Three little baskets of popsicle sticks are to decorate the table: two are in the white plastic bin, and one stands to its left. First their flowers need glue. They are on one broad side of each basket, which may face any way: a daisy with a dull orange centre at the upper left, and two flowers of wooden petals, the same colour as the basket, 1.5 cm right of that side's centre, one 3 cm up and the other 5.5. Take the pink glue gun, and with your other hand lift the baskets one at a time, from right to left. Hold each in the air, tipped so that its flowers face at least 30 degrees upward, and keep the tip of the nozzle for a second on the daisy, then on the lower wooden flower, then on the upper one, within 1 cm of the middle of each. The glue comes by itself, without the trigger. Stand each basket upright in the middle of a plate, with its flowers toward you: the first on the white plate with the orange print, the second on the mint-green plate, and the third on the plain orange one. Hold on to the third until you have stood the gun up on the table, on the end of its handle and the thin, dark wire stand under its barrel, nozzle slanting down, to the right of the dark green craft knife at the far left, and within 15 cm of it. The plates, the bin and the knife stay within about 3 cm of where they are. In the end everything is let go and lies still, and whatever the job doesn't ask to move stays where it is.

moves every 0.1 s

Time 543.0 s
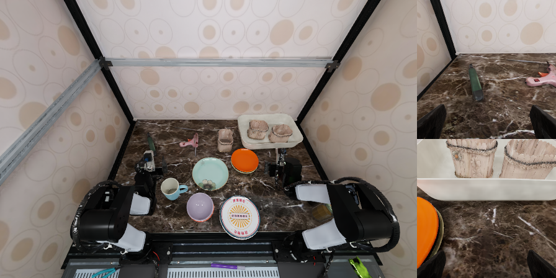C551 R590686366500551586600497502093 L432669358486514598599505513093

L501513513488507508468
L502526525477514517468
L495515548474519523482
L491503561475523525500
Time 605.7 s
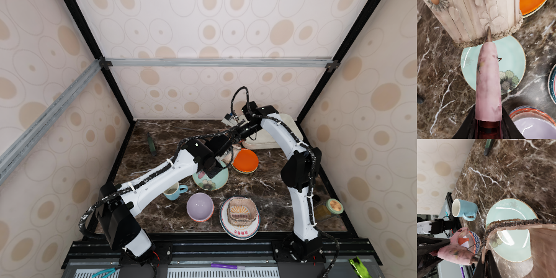C551 R518652366420558484543574553003 L502653338510591541565525428023

L503496503
R499499498 L502495503
R499499498 L502496502
L502497501
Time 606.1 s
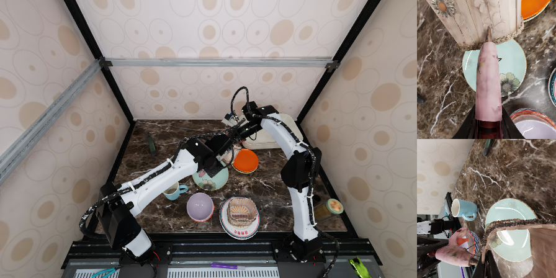C551 R518653366420558484543573553003 L503652339511590543565526429023

hold
hold
hold
hold
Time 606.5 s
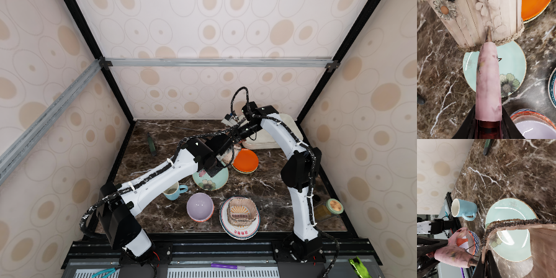C551 R518653366420558484543574552003 L503652339511590543565526429023

hold
R500498500
R500497500
R500497500
R500497499
R500498500
R499498499
R499498499
R500498500
R500498500
L495495493
L491490488
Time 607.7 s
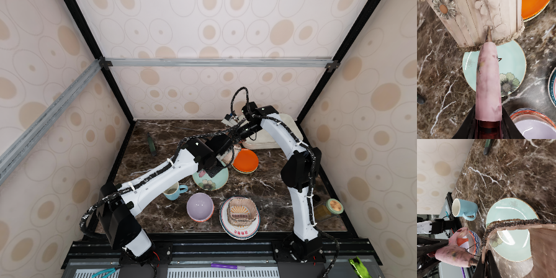C551 R518653366420558483543574552003 L503652339511590543565526429023

L492488488
L493486490502500498490
L497490495503500498490
L499495499502499498490
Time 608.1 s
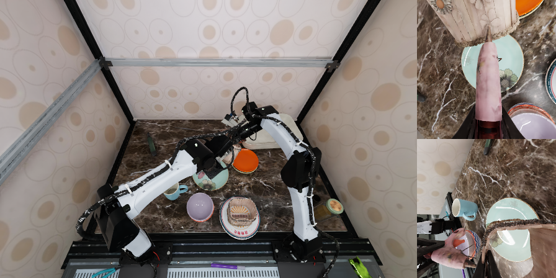C551 R518653366420558483543574552003 L502651336511590542564526428023

L500500501
L501501503
L502503505
L502504506
L503505506
L502506506
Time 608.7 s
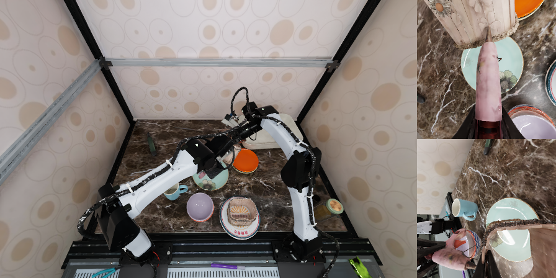C551 R518653366420558483543574552003 L503651337511590542564526428023

L501505505
L500504504
L500504504
L499504503
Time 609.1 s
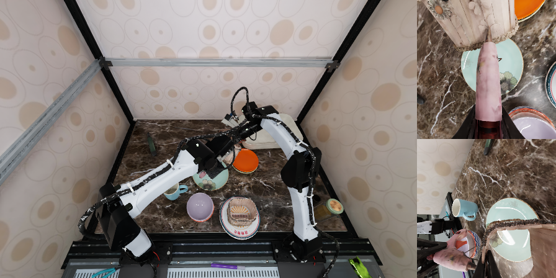C551 R518653366420558483543574552003 L504651337511590542564526428023

L499504503
L499504503
L499504502
L498504501
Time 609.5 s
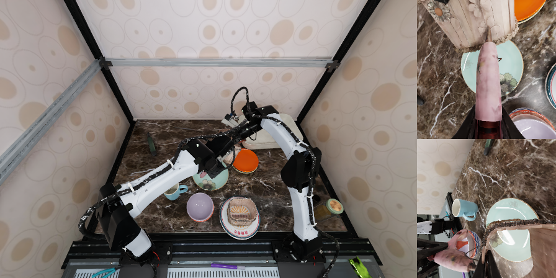C551 R518653366420558483543574552003 L504652338512590543565526428023

L498503501
hold
hold
hold
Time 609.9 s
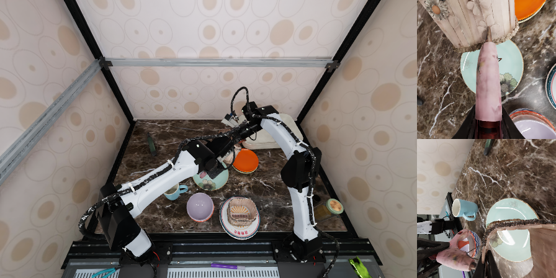C551 R518653366420558483543574552003 L504652338512590543565526428023

L500501501
L500502502
L500502502
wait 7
L494497494499500501490
L488492486498500502490
L489487488
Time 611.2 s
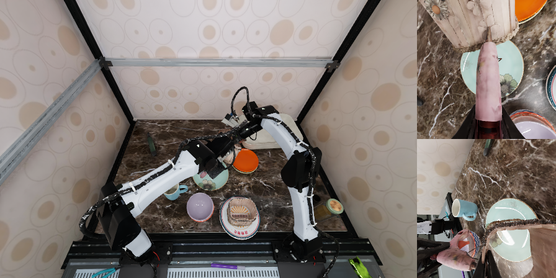C551 R518653366420558484543574552003 L504653338511590542565526428023

L491481490499501502490
L501476502501501499490
L510472514503500497490
L511479514503500497490
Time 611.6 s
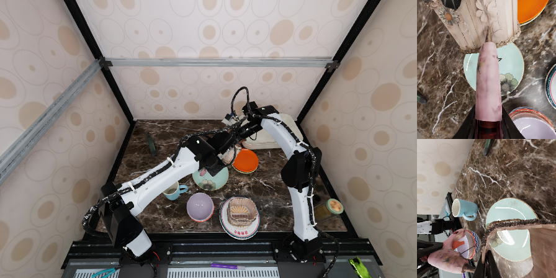C551 R518653366420558484543574552003 L505648340511589543565526429023

L507491508
L502497501
L502495501
L503496502
L503497503500501500490
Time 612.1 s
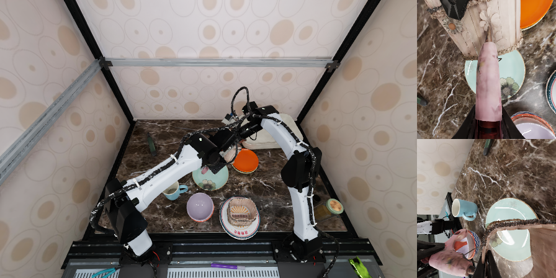C551 R518653367420558484543574552003 L506649341511589543566526429023

L503497502
L502497502
R499499498 L502496501
R499499498 L502496500
R499499498 L501496500
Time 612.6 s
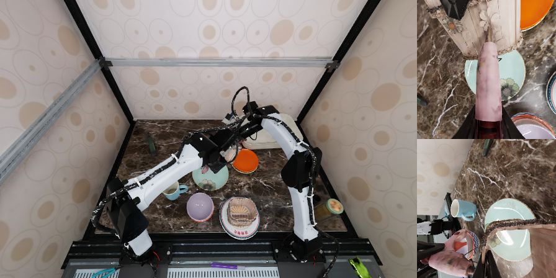C551 R518653367420558484543573552003 L506649342511590543566526429023

R499499498 L501496500
R499499498 L501497500
R499499498 L501497500
L501497500
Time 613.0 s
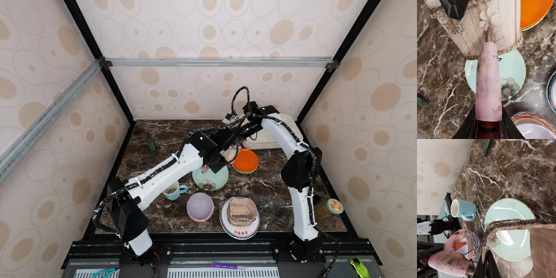C551 R518653367420558484543573552003 L506649342510590543565526429023

R499499499 L502497500
R499499499 L501497500
R499499499 L501498500
L501498500
L502498500
L501498500
L501498500
L501498500
L501498500
L501498500
L501498500
L501498500
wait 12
L493493486497494496490
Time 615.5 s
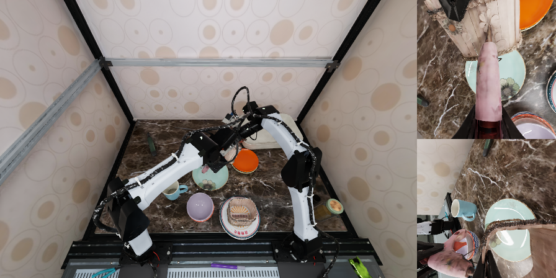C551 R518653367420558484543574552003 L506648342511590543565526429023

L485486473494488492490
R494507499513494495498 L477475454491477483490
R493517500526489488498 L468470439487469477490
R485526490537482483498 L467469432482463473490
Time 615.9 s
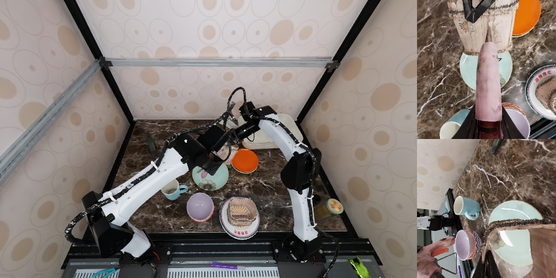C551 R513651362421559482537569562003 L501637332522588543582508443023

R478534482543477479498 L472471431478460471490
R474539476546474478498 L484474439474460472490
R473541477547473479498 L492478446470461473490
R479544482542477482498 L501478459470465477490
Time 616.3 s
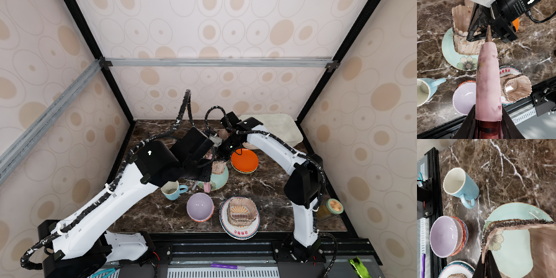C551 R502657347434573482521541589003 L497625317535585539593474473023

R484544489538481485498 L506475467472468480490
R495547502528489488498 L507479475477476485490
R502548513521495490498 L509488482481483490490
R509542522515501492498 L505504488485489498490
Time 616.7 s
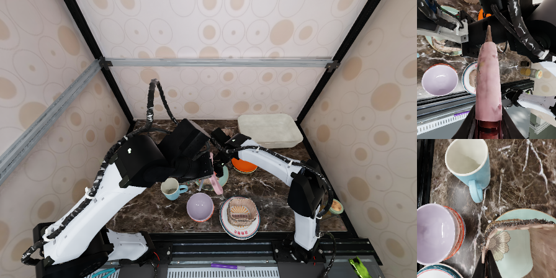C551 R495669335445582485501519598003 L501612310547581534586448504023

R512536524511504493498 L502511491489494502490
R510526523510505494498 L499514493492497504490
R510520522509505494498 L498513494494499505490
R510517522508505494498 L499512494495500505490
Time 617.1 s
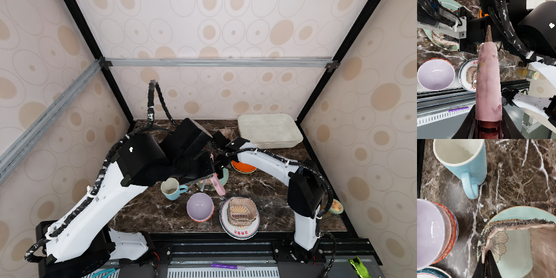C551 R496673336445583487501516599003 L501613309547582532585448510023

R511516521508505494498 L499512495495500505490
R511516520507505494498 L499510496496500504490
R510516520507505494498 L499507498497500503490
R510515517506504494498 L499504498
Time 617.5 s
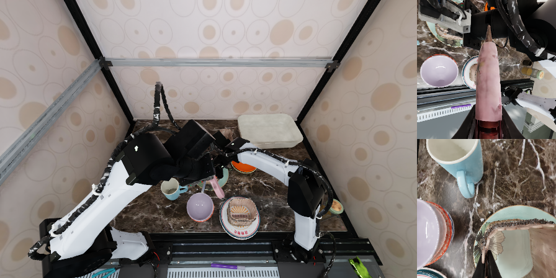C551 R496674338446584490502513599003 L501615308544585529586451512023

R509513515505504495498 L500502499
R507511510503503496498 L500501499
R504508506502502497498
R501505502
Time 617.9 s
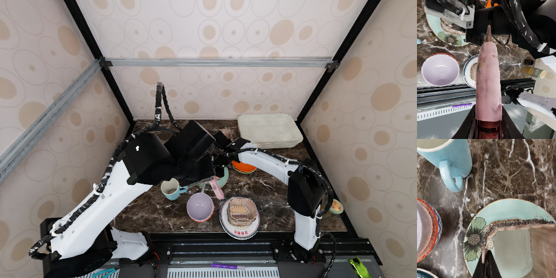C551 R498676341449586495506509599003 L501615308543585529587452512023

R500504500
R500504498
R499503498
R499503498
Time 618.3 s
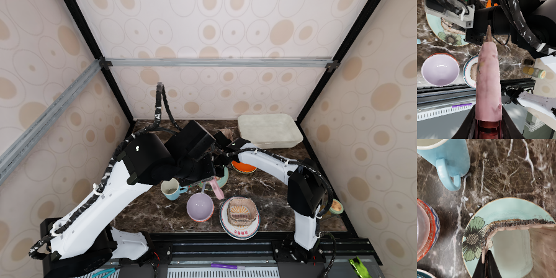C551 R499676342449586496506508599003 L501615308543585529587452512023

R499502498
R499501498
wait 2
R499501500
R499504500
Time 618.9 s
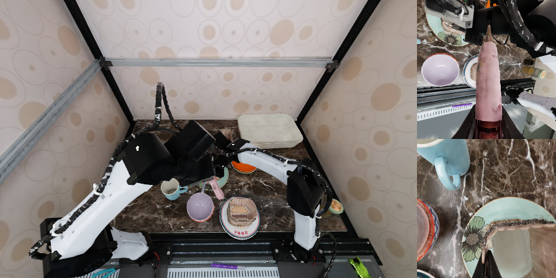C551 R499677342450586496506509599003 L501615308543585529587452512023

R499506500
R499508499
R499507499
R499506499
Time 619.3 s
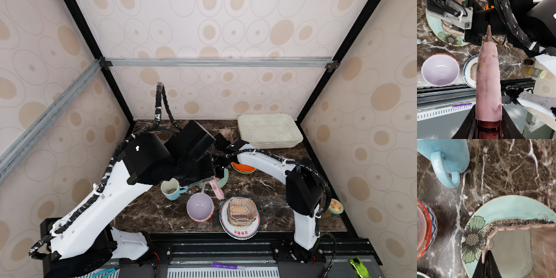C551 R499679341450586495506509599003 L501615308543585529587452512023

R499503500
hold
R499500500499499501540
R499500500499499501540
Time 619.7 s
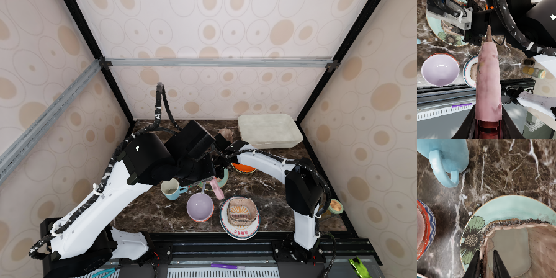C551 R499680341450586495506509599028 L501615308543585529587452512023

R499500500499499501528
R498499499
R498498499
R498498499
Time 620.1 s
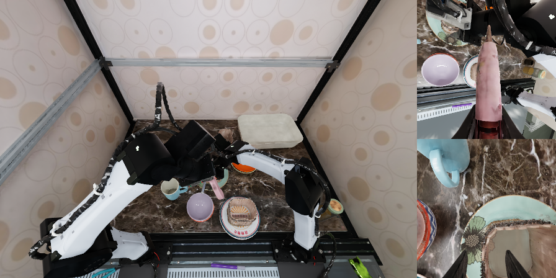C551 R499680341450586495506510599043 L501615308543585529587452512023

R499498500
hold
R512489495498499497500
R525480489495497494500
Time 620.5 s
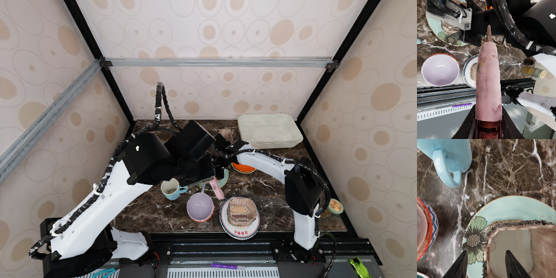C551 R499680340450586493504511599043 L501615308543585529587452512023

R536460498500497495500
R543443509505498496500
R547448532511499495500
R547461549515499492500
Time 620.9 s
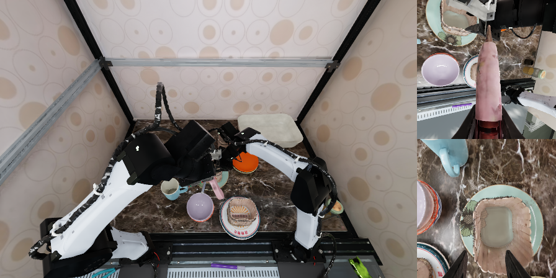C551 R509666348451587497504506600044 L501615308543585529587452512023

R549487559515500486500
R549509561511500481500
R546523560508500479500
R544523558506500479500
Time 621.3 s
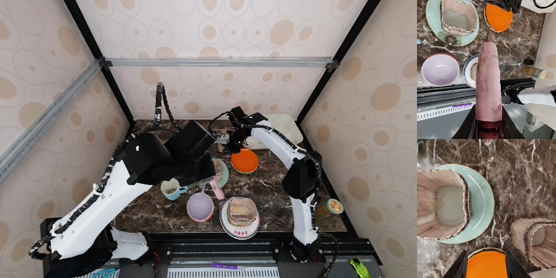C551 R521665371461591510505491600044 L501615308543585529587452512023

R538514550507500482500
R532507543507500485500
R525504529505501488500
R519504521503501491500
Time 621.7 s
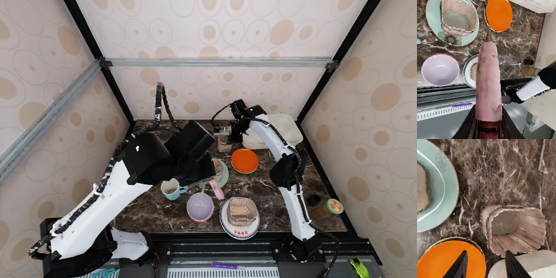C551 R527667387469593519504481598044 L501615308543585529587452512023

R516505508500501492500
R513505500499501493500
R513505495498501494500
R511504496498502494500
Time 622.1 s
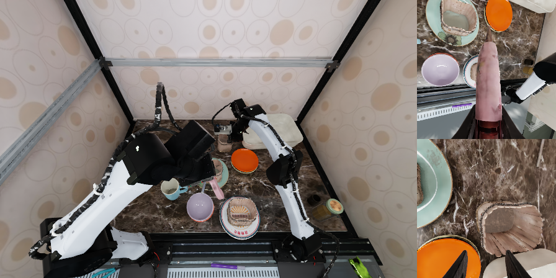C551 R528668389471594518503482598044 L501615308543585529587452512023

R510501497499502495500
R509498499501502496500
R508501499500502496500
R506499499
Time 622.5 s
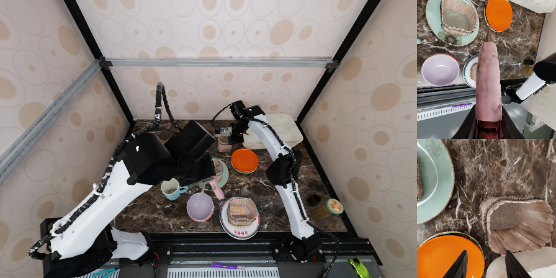C551 R530671388475595517503483599044 L501615308543585529587452512023

R503491501
R501491501
R500493500
R500493500
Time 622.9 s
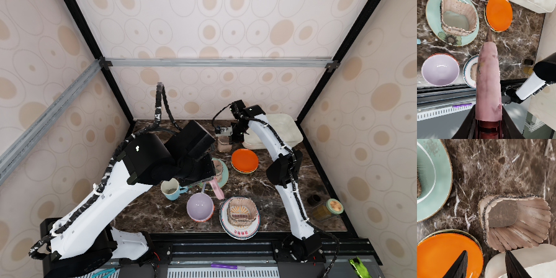C551 R531670388476595518503482598044 L501615308543585529587452512023

R500493500
R500495500
R500496500
R500497500
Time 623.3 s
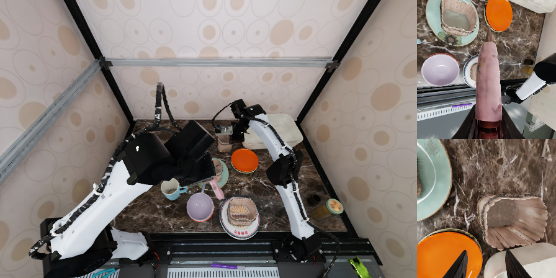C551 R531669388476595519503481598044 L501615308543585529587452512023

R499498499
hold
hold
hold
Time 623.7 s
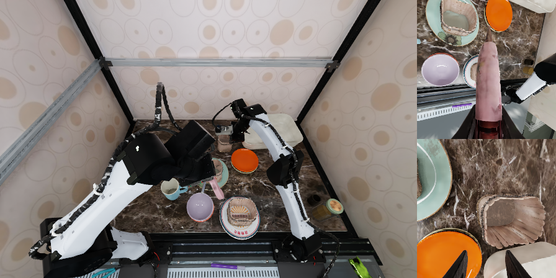C551 R531668388475595519503481598044 L501615308543585529587452512023

R499502499
R499502500
R494511506500502501500
R488521512501503502500
R486533513500503501500
R485545511498502500500
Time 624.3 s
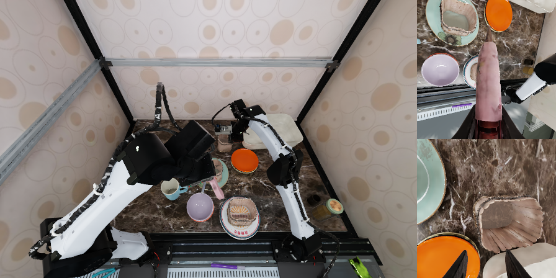C551 R530670390475594521507480598044 L501615308543585529587452512023

R489546508497501499500
R489546505496500498500
R491538504497499498500
R492532503497499498500
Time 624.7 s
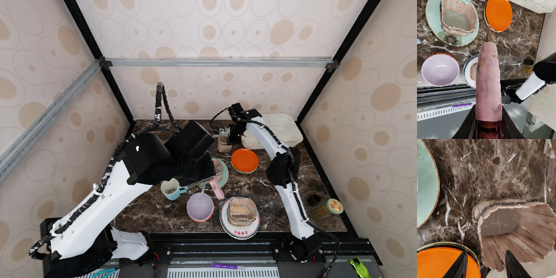C551 R529676391475595520508481598044 L501615308543585529587452512023

R494527501497499498500
R495526501497499498500
R495526501497499498500
R495526501497499498500
